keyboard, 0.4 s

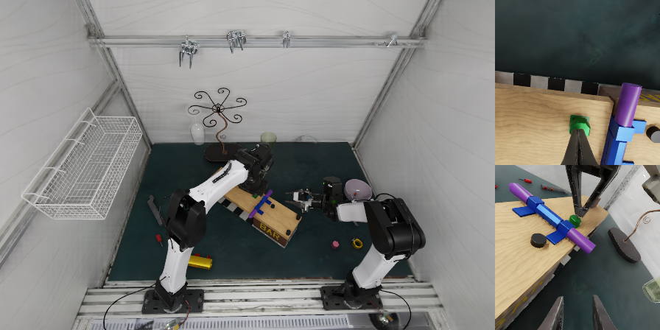R 179 782 485, -91 29 29, 13 -47 87, 27. L 38 749 493, 14 97 21, 87 -2 -50, 0. Camera 887, 1 76 65, 100 -1 0

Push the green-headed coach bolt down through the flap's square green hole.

L> a1 f10 s1
